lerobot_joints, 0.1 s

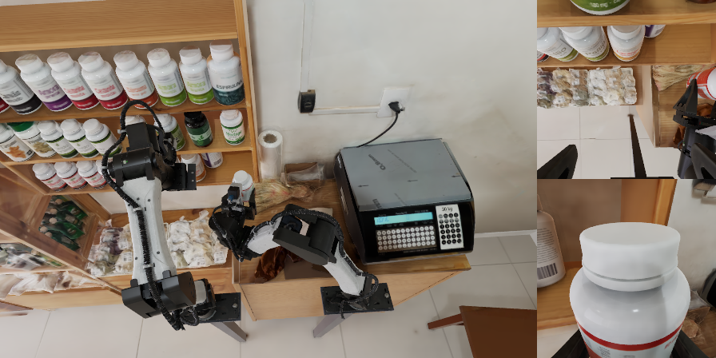R joints 66 122 62 46 79 10, 332 98 38, 97 -25 -4, -24 -97 6, 61. L joints 12 78 97 -84 6 11, 276 269 200, 44 -2 -90, -1 -100 1, 94. Camera -163 23 848, 55 -1 -83, -6 -100 -3
{"right_j1.pos": 65.6, "right_j2.pos": 121.8, "right_j3.pos": 62.0, "right_j4.pos": 46.0, "right_j5.pos": 79.4, "right_j6.pos": 10.3, "right_grip.pos": 65, "left_j1.pos": 11.8, "left_j2.pos": 77.9, "left_j3.pos": 97.4, "left_j4.pos": -84.2, "left_j5.pos": 6.0, "left_j6.pos": 10.7, "left_grip.pos": 100}

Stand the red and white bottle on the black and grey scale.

{"right_j1.pos": 63.8, "right_j2.pos": 112.6, "right_j3.pos": 53.4, "right_j4.pos": 50.9, "right_j5.pos": 76.0, "right_j6.pos": 8.4, "right_grip.pos": 22, "left_j1.pos": 11.8, "left_j2.pos": 77.9, "left_j3.pos": 97.4, "left_j4.pos": -84.2, "left_j5.pos": 6.0, "left_j6.pos": 10.7, "left_grip.pos": 100}
